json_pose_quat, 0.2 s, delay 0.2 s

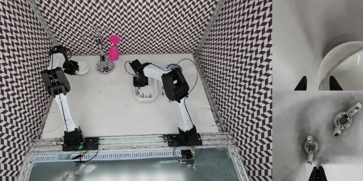R 396 -57 26, 19 9 -98, 3 -100 -8, 5. L 519 415 50, 25 -13 -96, 87 -40 28, 35. Camera -184 -2 891, 53 -3 -85, -4 -100 1
{"right": {"position": [0.396, -0.057, 0.026], "rotation": [0.042, -0.995, -0.010, -0.094], "gripper": 0.005}, "left": {"position": [0.519, 0.415, 0.050], "rotation": [0.124, 0.834, 0.533, 0.068], "gripper": 0.035}}

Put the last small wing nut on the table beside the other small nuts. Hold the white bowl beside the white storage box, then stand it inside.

{"right": {"gripper": 0.000}, "left": {"position": [0.518, 0.415, 0.050], "rotation": [0.123, 0.834, 0.533, 0.067], "gripper": 0.000}}
